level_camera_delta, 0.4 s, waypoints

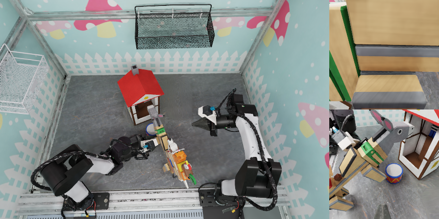R 141 749 372, -91 40 9, 11 1 99, 0. L -18 868 350, 86 19 47, 36 43 -83, 30. Camera 986, 1 86 51, 100 -2 0

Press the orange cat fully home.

R501500501500499500500 L494508502497502498470
